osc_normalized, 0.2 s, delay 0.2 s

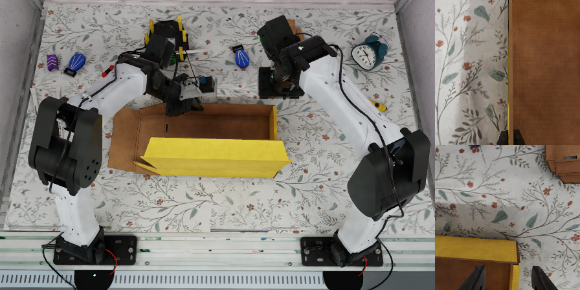R 382 -134 131, 25 2 -97, 2 -100 -1, 44. L 369 55 58, -4 -66 -75, -100 2 3, 3. Camera -6 11 867, 31 -1 -95, 1 -100 1

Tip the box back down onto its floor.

[0.005, 0.003, 0.003, -0.005, -0.014, 0.001, 0.01, -0.012, -0.002, -0.037, -0.001, 0.065, 0.000, 1.00]
